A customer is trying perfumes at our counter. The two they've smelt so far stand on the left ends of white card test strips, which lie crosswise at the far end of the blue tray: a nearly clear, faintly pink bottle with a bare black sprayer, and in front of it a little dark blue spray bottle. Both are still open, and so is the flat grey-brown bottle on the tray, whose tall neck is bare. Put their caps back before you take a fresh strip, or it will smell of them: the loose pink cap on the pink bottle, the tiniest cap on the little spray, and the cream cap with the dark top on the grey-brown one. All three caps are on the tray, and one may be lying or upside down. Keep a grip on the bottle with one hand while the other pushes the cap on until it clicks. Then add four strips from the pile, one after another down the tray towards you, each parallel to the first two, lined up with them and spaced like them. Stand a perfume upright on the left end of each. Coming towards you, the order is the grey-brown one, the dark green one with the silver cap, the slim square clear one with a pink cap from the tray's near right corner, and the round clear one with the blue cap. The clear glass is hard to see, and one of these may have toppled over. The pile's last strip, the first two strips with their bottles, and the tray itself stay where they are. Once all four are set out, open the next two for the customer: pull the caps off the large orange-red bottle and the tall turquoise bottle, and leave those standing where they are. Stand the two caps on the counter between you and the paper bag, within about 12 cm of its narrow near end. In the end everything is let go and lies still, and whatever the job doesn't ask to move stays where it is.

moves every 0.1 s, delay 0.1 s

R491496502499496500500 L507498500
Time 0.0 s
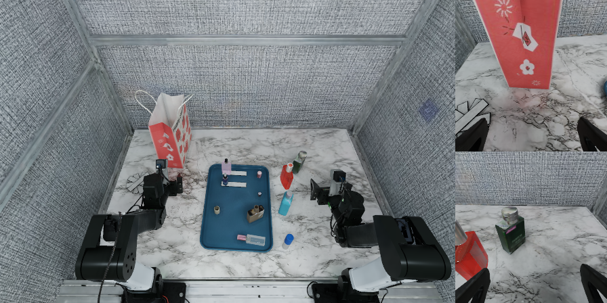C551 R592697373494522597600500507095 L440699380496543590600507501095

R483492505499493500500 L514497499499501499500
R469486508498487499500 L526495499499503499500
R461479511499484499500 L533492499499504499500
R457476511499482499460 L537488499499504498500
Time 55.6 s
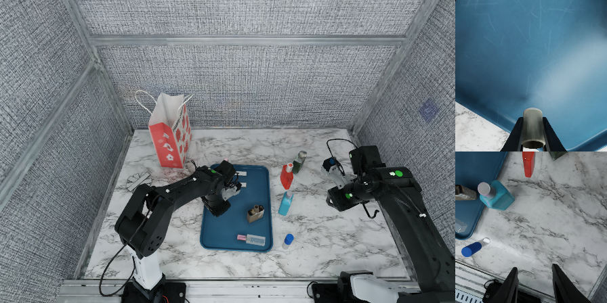C551 R583675338486594531591500542036 L491715347505600506565501424020

L524478514524484475490
L523477515525484476490
L522475515526484477490
L521473515527484477490
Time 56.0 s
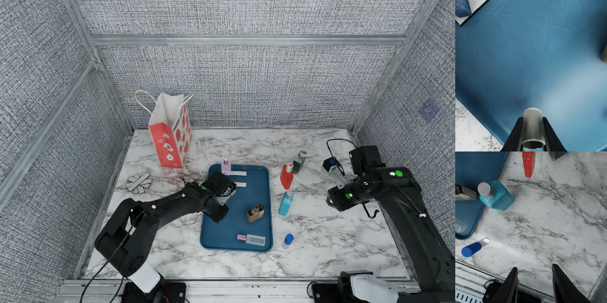C551 R583675338486594531591500542036 L492716346518595524576501435020

L519471516528483477490
L518470517529483477490
L518469517529482478490
L517467517530482478490
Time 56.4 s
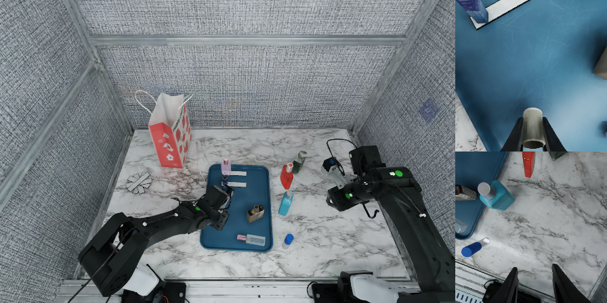C551 R583675338486594531591500542036 L494716344525587543584503446020

L516469515529481479490
L513472514529481480490
L513478512525485482490
L513484510520489483490
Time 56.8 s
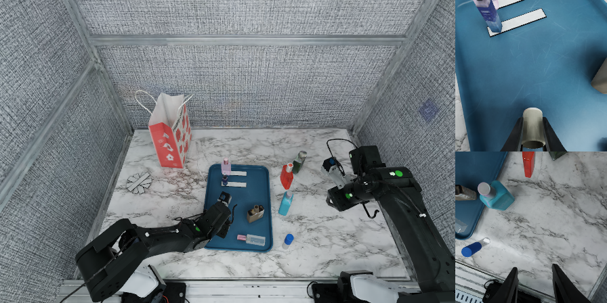C551 R583675338486594531591500542036 L496717343525574563591504458020

L512484511515493486490
L510485510511495488490
L510486510509497490490
L508491507507498492490
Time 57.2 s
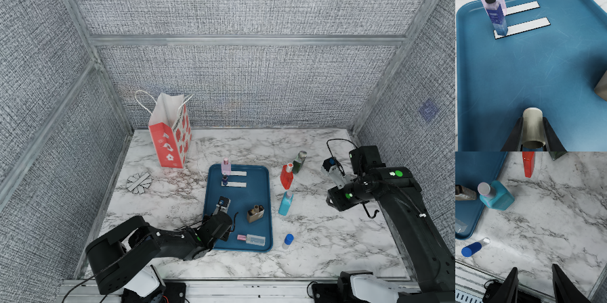C551 R583675338486594531591500542036 L496719344525567570593503464020

L507491505506499493490
L507490504506500493490
L507492503505500494490
L506495503504500495490
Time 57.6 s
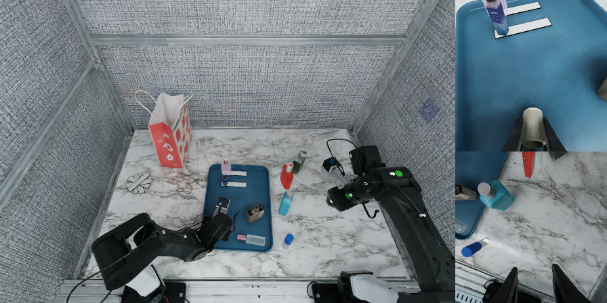C551 R583675338486594531591500542036 L496720344525565571593503465020

L505497502503500496490
L503500500502501497490
L502501498
L501501497
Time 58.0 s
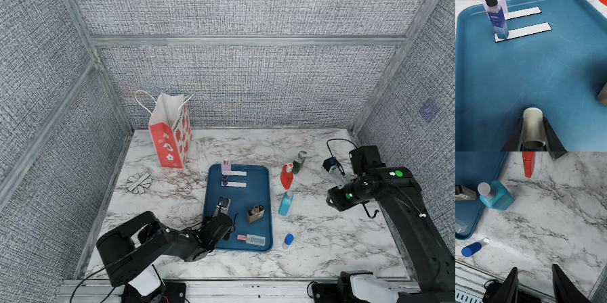C551 R583675338486594531591500542036 L497720345526563573594502465020

L501500497
L501500497
L501500497
L501500497
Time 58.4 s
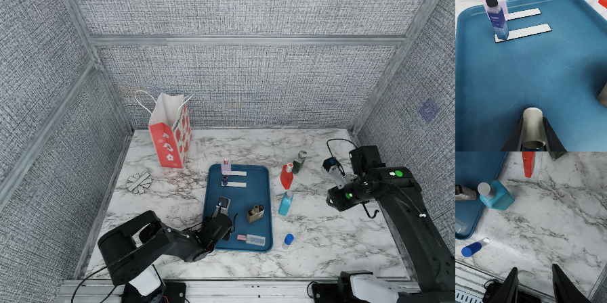C551 R583675338486594531591500542036 L497720345526562574594502466020

L501500497
L501500497
L501500497
L501500498
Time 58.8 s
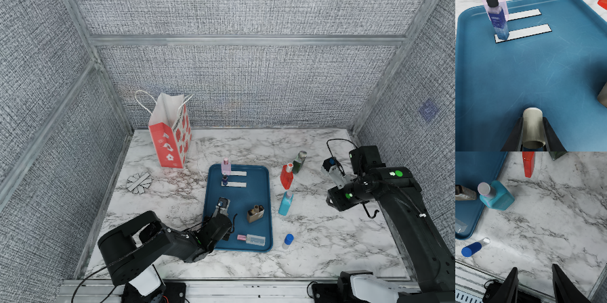C551 R583675338486594531591500542036 L497720345526562574594501466020

L501500498
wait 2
L500500499499500500524
L500500499499500500524
L500500500499500500520
L503493505502499498500
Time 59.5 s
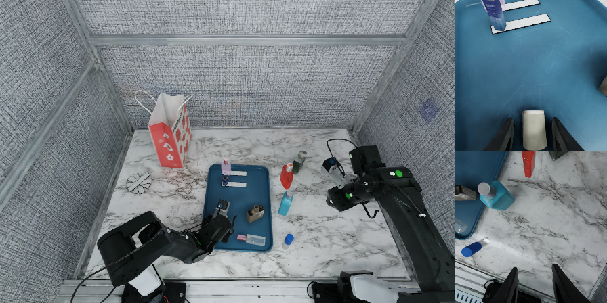C551 R583675338486594531591500542036 L496722343526565571593502464042

L505491506503499497500
L505491506503499497500
L501487501503498498500
L498483496503497498500
